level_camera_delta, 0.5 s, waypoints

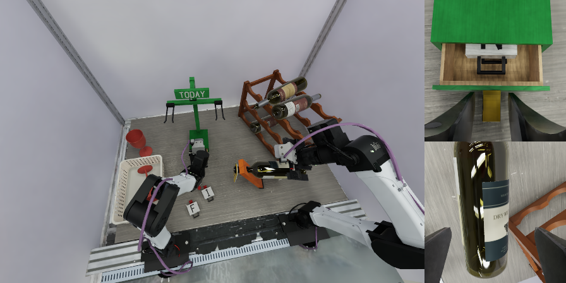R 278 561 263, -51 82 24, 2 -27 96, 87. L -74 789 401, -6 51 86, 100 0 7, 32. Camera 824, 0 84 54, 100 1 0

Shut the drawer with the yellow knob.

R500500500500500500501 L499497518502500500499
